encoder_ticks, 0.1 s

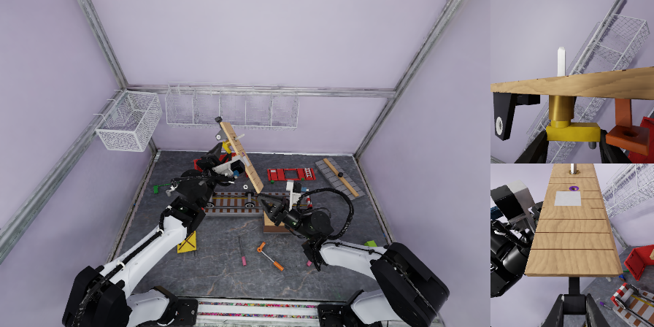R joints 37 89 32 73 -24 47, 296 2 274, 46 85 25, 75 -22 -63, 20. L joints -25 76 53 30 -7 59, 412 128 371, 94 -32 13, -7 -53 -84, 45. Camera -51 50 859, 64 1 -77, 3 -100 1
2469,3059,2413,2875,1770,2583,20,1760,2913,2655,2393,1969,2724,45

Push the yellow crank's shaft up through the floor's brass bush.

2480,3068,2406,2828,1735,2580,0,1741,2914,2678,2422,2000,2730,0
